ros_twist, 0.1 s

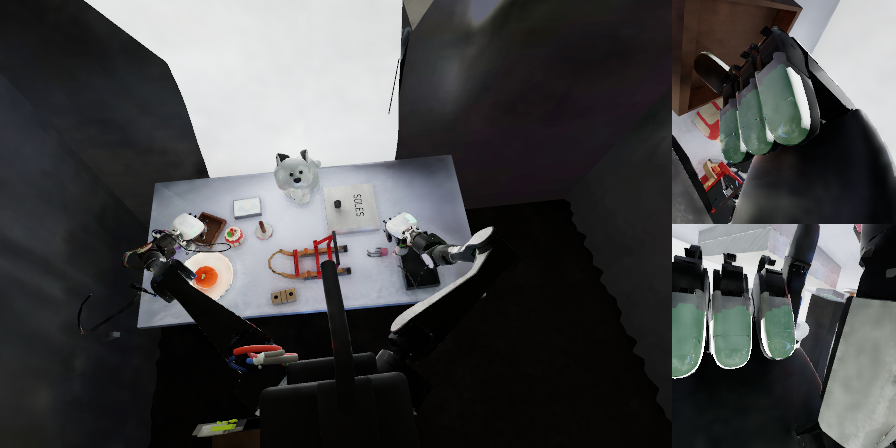R 387 -237 45, -14 55 -82, -97 -26 -1, 35, tips 30 96 69, 35 40 76, 15 70 -3, 30 67 -19, 44 66 -31. L 479 464 18, 4 -4 -100, 89 -45 6, 24, tips 8 -99 85, 7 -49 88, 16 -80 19, 36 -79 13, 54 -79 7. Camera -182 -5 1281, 48 -3 -88, -9 -100 -1

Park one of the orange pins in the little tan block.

right_twist: {linear: {x: 0.000, y: 0.000, z: 0.000}, angular: {x: 0.00, y: 0.00, z: 0.00}}
right_gripper: {position: 0.040}
right_thumb: {thumb_x: 0.000, thumb_y: 0.000, thumb_z: 0.000}
right_index: {index_x: 0.000, index_y: 0.000, index_z: 0.000}
right_middle: {middle_x: 0.000, middle_y: 0.000, middle_z: 0.000}
right_ring: {ring_x: 0.000, ring_y: 0.000, ring_z: 0.000}
right_little: {little_x: 0.000, little_y: 0.000, little_z: 0.000}
left_twist: {linear: {x: -0.027, y: -0.066, z: 0.107}, angular: {x: -0.04, y: -0.13, z: 0.14}}
left_gripper: {position: 0.029}
left_thumb: {thumb_x: 0.000, thumb_y: 0.000, thumb_z: 0.000}
left_index: {index_x: 0.000, index_y: 0.000, index_z: 0.000}
left_middle: {middle_x: 0.000, middle_y: 0.000, middle_z: 0.000}
left_ring: {ring_x: 0.000, ring_y: 0.000, ring_z: 0.000}
left_little: {little_x: 0.000, little_y: 0.000, little_z: 0.000}
